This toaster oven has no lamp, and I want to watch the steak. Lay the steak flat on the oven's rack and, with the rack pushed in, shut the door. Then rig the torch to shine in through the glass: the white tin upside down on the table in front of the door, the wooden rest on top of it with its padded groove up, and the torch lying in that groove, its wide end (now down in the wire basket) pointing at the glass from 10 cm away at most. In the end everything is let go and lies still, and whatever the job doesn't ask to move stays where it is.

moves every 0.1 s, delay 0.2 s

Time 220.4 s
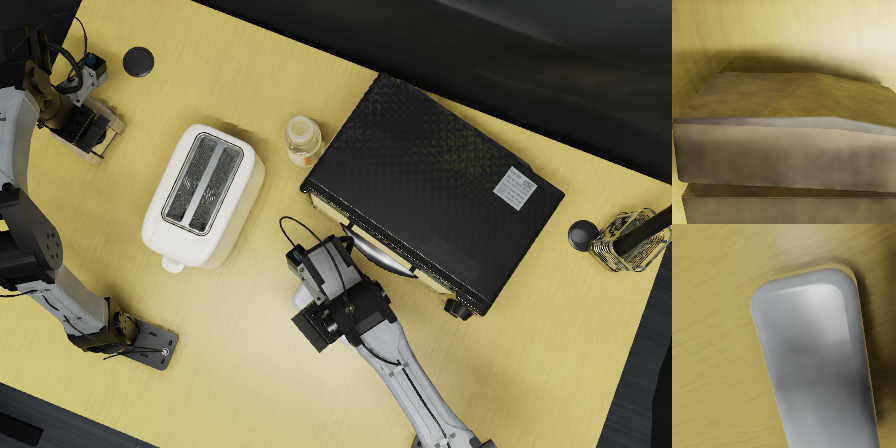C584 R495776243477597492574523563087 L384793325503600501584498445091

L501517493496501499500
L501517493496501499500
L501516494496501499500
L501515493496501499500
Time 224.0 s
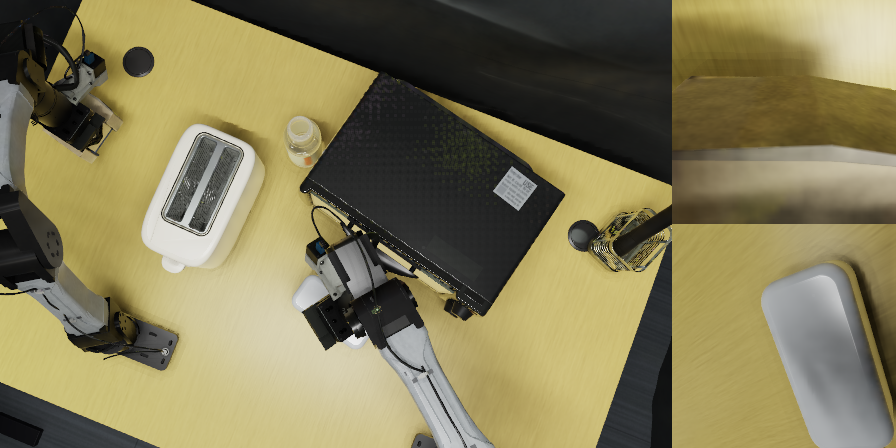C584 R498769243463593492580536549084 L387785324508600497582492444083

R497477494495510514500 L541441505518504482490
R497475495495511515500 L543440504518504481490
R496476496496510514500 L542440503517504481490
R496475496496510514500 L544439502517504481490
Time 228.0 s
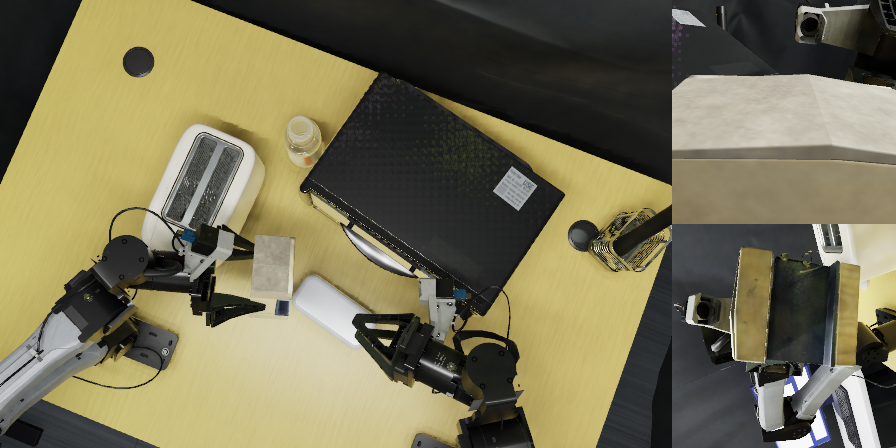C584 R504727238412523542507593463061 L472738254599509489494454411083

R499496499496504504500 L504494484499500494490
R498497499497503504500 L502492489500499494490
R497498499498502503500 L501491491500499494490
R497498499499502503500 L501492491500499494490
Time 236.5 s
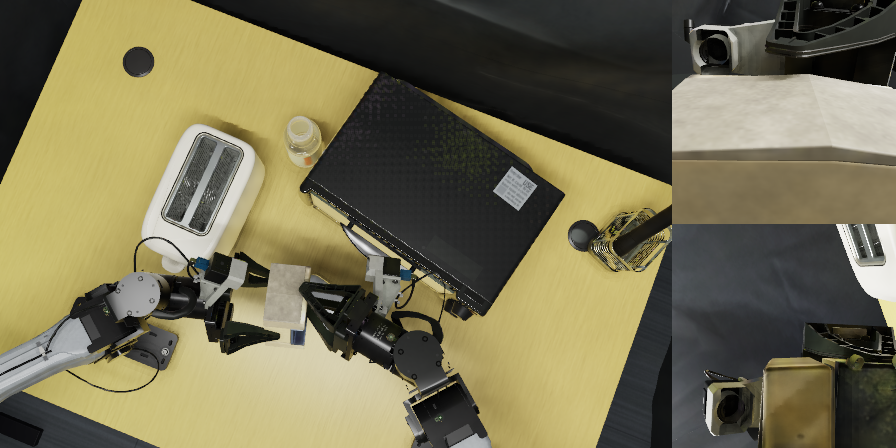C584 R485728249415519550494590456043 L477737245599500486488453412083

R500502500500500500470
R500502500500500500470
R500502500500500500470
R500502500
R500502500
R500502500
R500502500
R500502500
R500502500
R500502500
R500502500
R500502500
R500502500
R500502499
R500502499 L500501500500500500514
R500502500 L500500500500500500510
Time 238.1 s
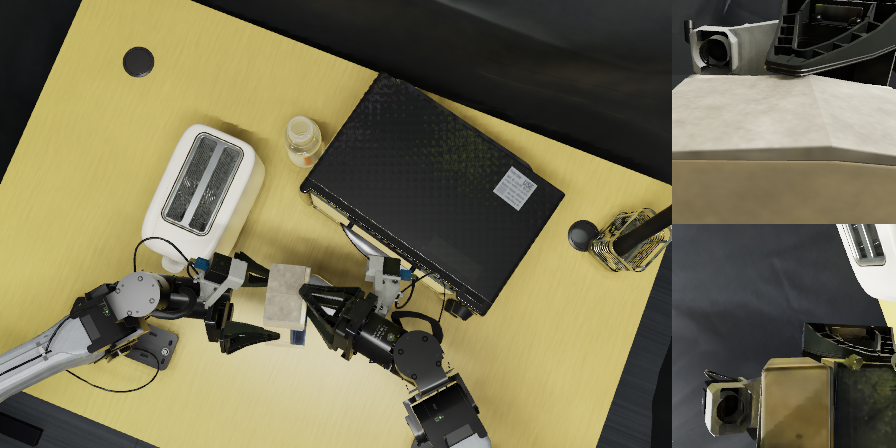C584 R485729249415519550494590456031 L477737245599500486488454412083

R500502500 L500501500500500500509
L501504500
L501504500
R501498499 L501504500
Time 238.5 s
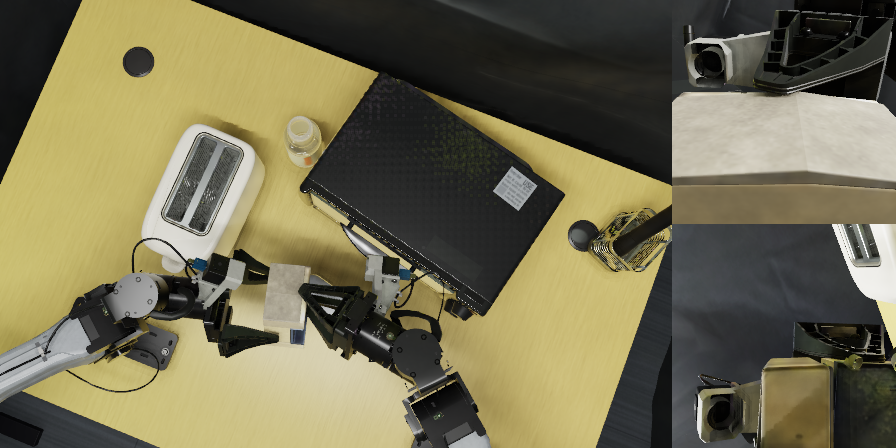C584 R485730249415519549495589455031 L477736245599499486487455412091

R514497492500501499490 L486502503
R526496484500501497490 L472501506
R527492482 L472499503
R515486487506500495490 L483492508500504500500
R501492491505499491490 L492489517499505502500
R495500495504499487490 L496483527498504503500
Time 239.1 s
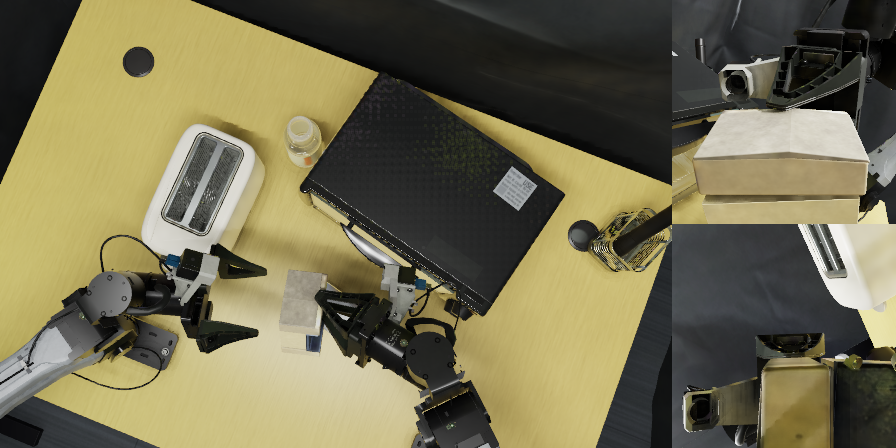C584 R491733246417526550498587451031 L469733247599496489489456411091

R494488500507500491490 L497487516498505502500
R493487503509501491490 L496487515498506501500
R493493503507501488490 L494486519498505502500
R492501502505501485490 L493480527498504502500
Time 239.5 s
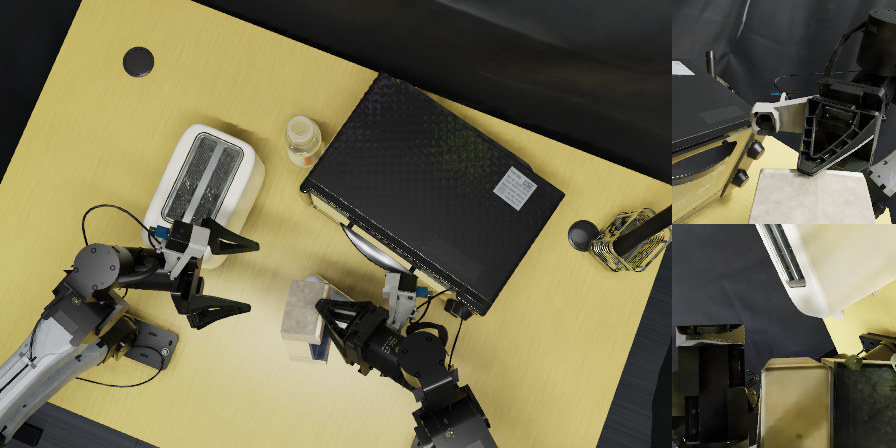C584 R491738244421538549510586450031 L468726256599497489489456411091

R492503504505502484490 L491480528498504502500
R493502505506502483490 L490482529497505501500
R494498506507503485490 L490488524497505502500
R495500507506503483490 L493494511497505501500
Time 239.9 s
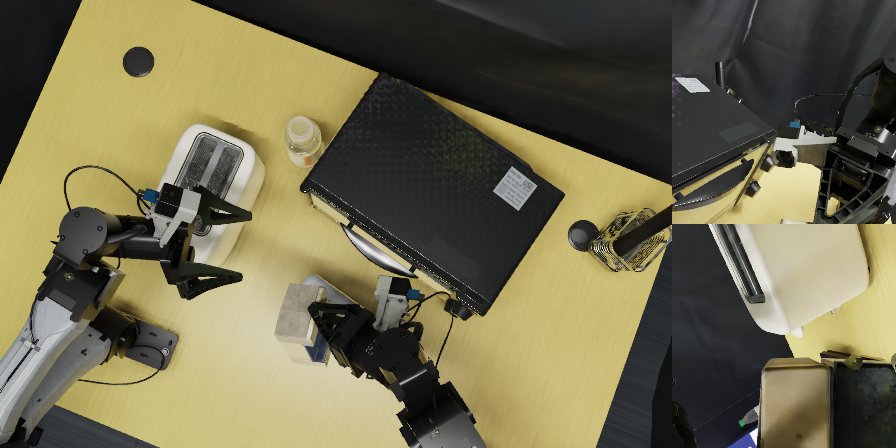C584 R489745242428552547525581447031 L466719267599498490490455411091

R495503507505503480490 L497499500498504501500
R495506508505502477490 L499503497498503501500
R496507510505502477490 L499503500
R498506511505502476490 L499503501
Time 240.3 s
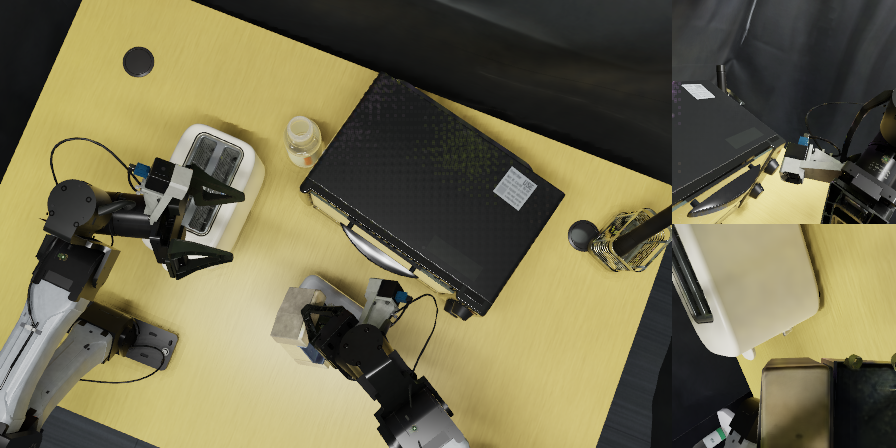C584 R487752241441567545542573446031 L464716272599498487488455412091

R500506512504503476490 L499503501
R500505513504502476490 L500503502
R501505514504502476490 L500502502
R502505515503502476490
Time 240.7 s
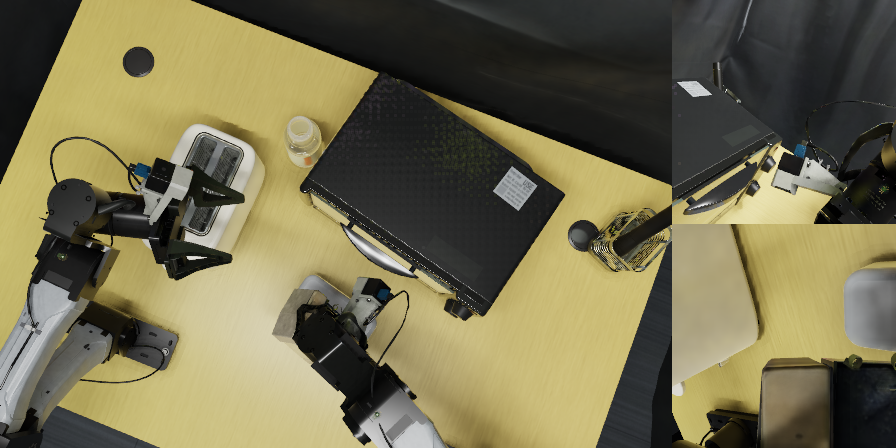C584 R486761241462583541561556444031 L464717271599499486487454412091

R503506515503502476490
R503506515503502476490
R504506515502501476490
R504507515502501475490
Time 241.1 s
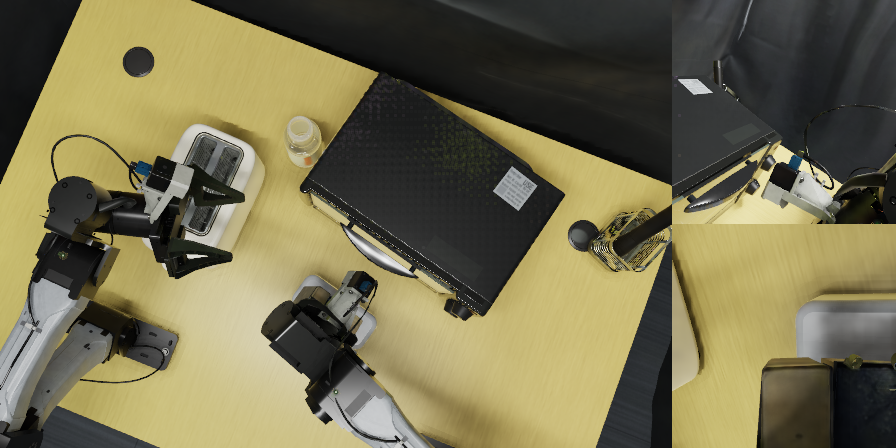C584 R487768243489593536574532441031 L464717272599499486487453413091

R504509516502500475490
R503511514503500478490
R503511513504500483490
R503508511505500486490
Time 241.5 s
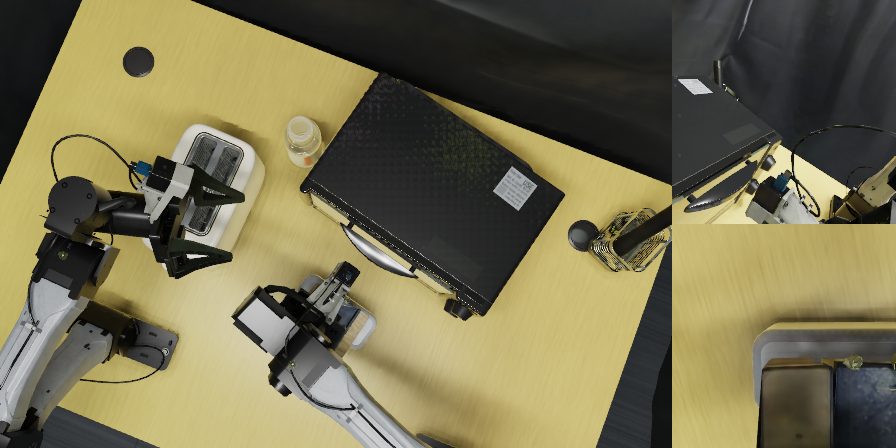C584 R488776245512595530580508440031 L464717272599499486487453413091

R503501509505500490490
R502499508506501493490
R502498506506501495490
R503500505505500496490
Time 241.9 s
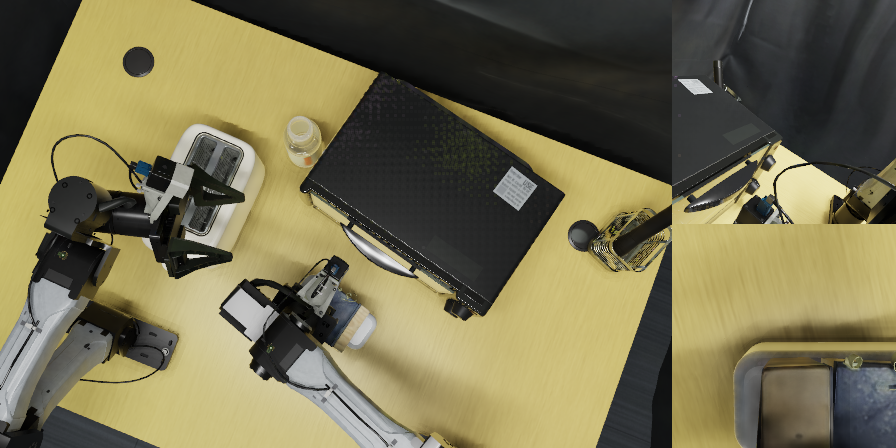C584 R488781246521593529581501441031 L464717272599499486487453413091

R504503503504500496490
R506506501503501495490
R508507500503501494490
R507506501503501495490
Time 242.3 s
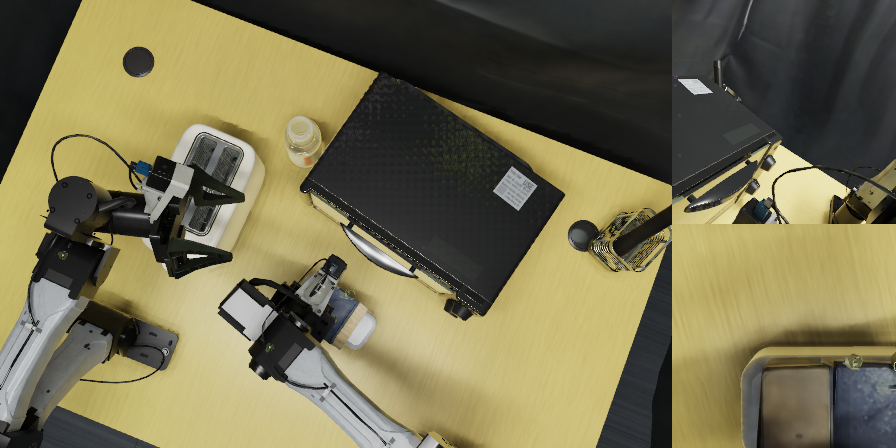C584 R488782247521593530581501441031 L464717272599499486487453413091

R507504501503500495490
R506502500502501495490
R506502499502501496490
R505501499502501496490
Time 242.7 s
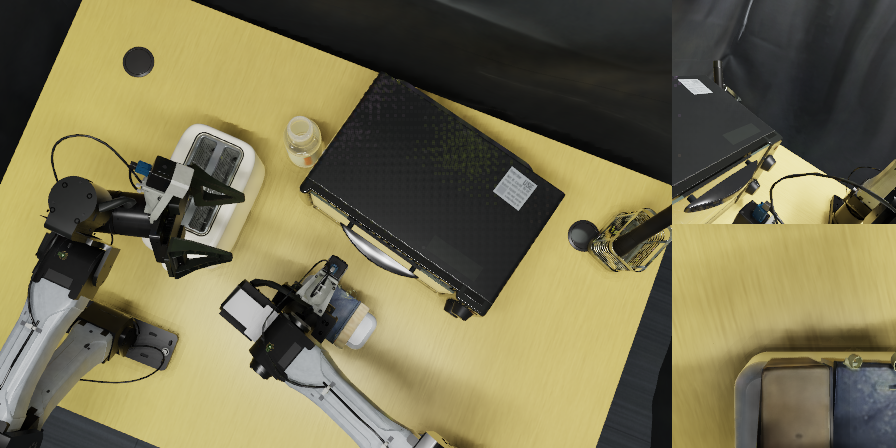C584 R489783247522592532581501441031 L464717272599499486487453413091

R505502499502501496490
R505502499501501496490
R504501499501501497490
R503501499
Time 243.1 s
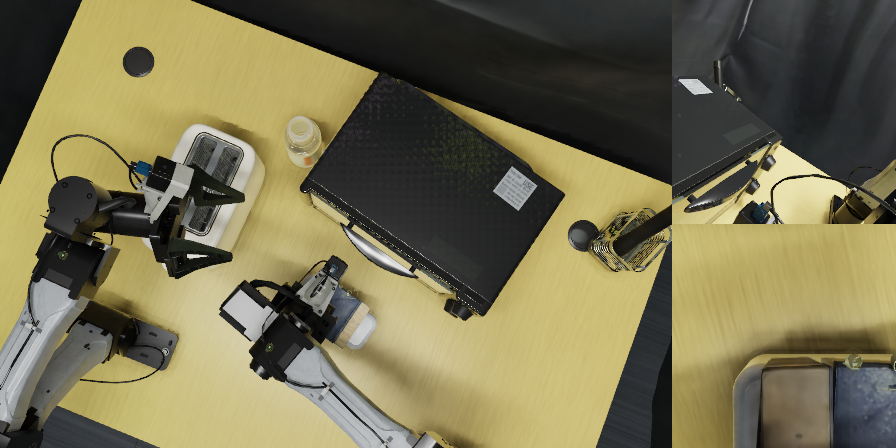C584 R489783247523592532581501441031 L464717272599499486487453413091

R503501499
R502500500
hold
hold
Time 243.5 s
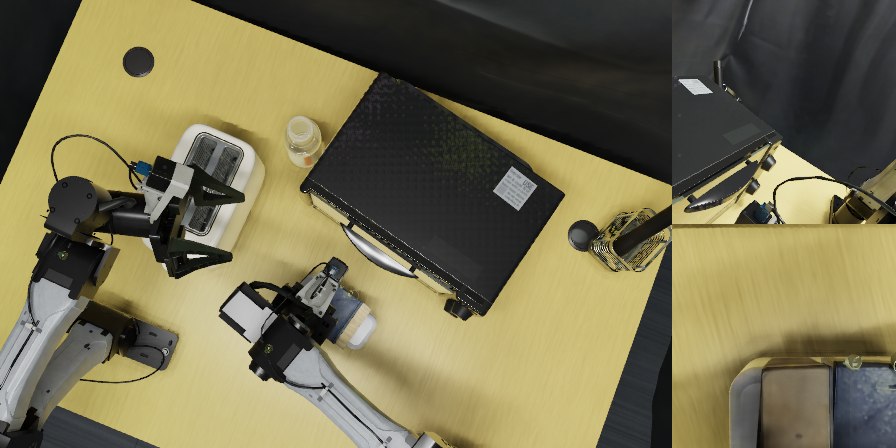C584 R489783247524591533580501440031 L464717272599499486487453413091

R500500500500499499526
R500499501500499499526
R499481501501499500521
R496465502501499502500
R500449506504501505500
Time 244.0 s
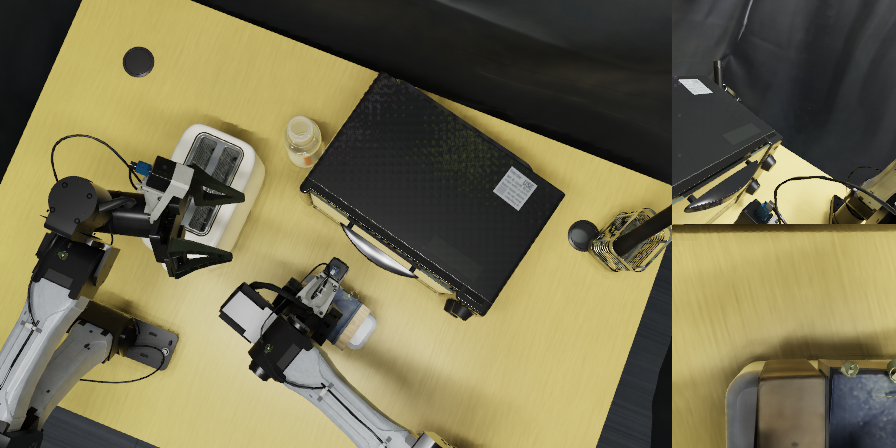C584 R491783246527591532580497440055 L464717272599499486487453413091

R507442509506502507500
R523454504505502505500
R533460503506502505500
R543467500505502503500
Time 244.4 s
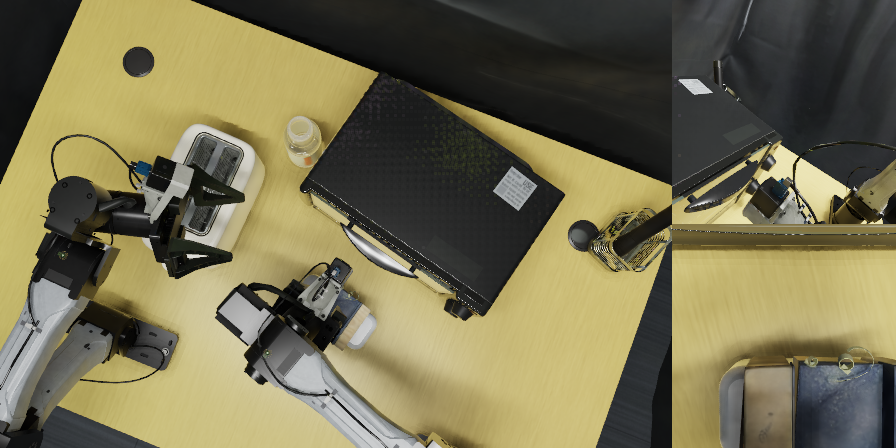C584 R492773246528590532580496440055 L464717272599499486487453413091

R535478499
R534481498501500500500
R536481497501500499500
R543476497502500499500
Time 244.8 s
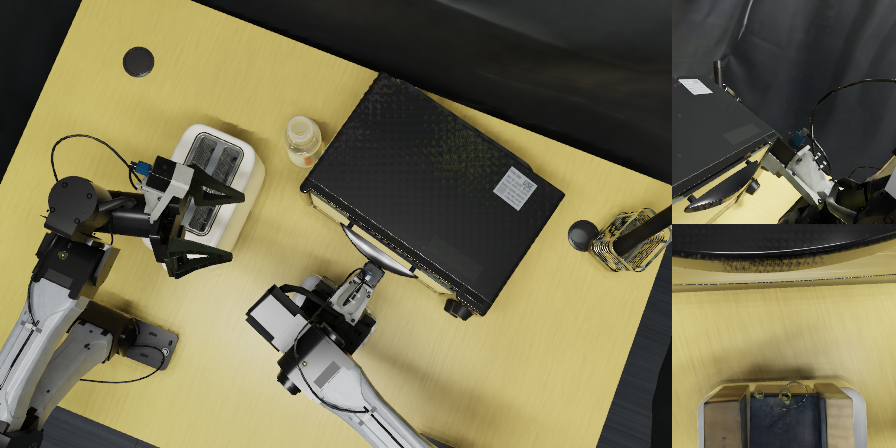C584 R503765246528589535578500438055 L464717272599499486487453413091

R533477498503500501500
R533477498503500501500
R537480496503500500500
R544479496
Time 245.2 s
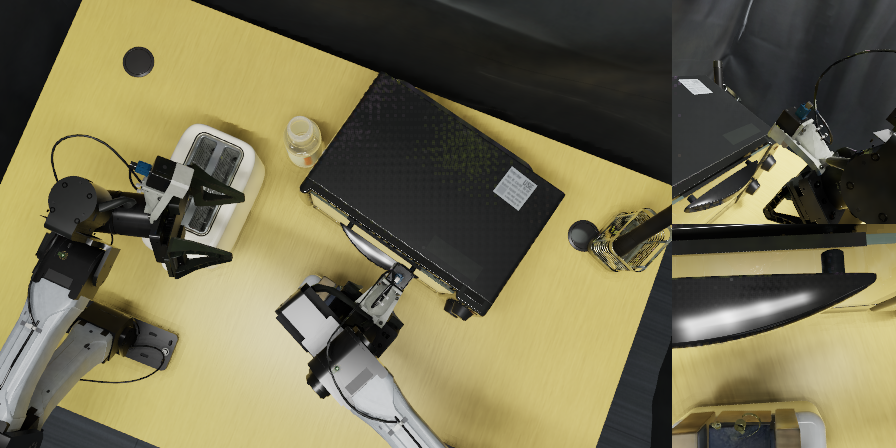C584 R513760246530588536577499437055 L464717272599499486487453413091

R533481496
R533481498503499500500
R536483499503499499500
R543482500503500499500
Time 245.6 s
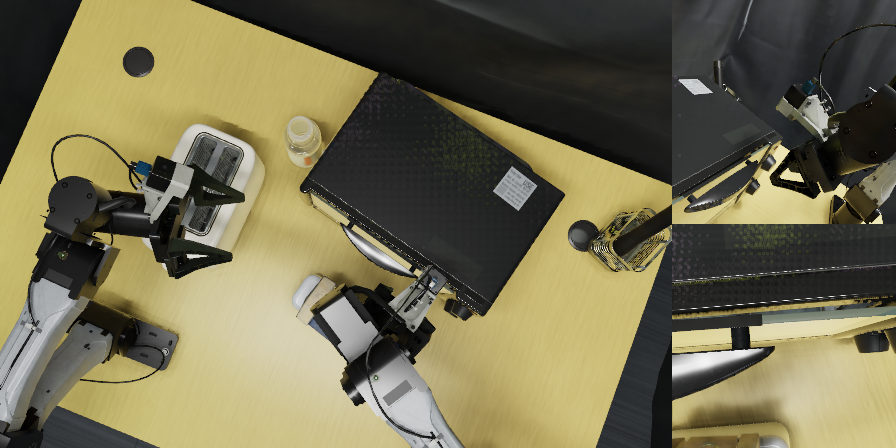C584 R525755245532587537577499436055 L464717272599499486487453413091

R545481502505500500505
R545483502505499500505
R545486501503498499500
R545489502502498499500
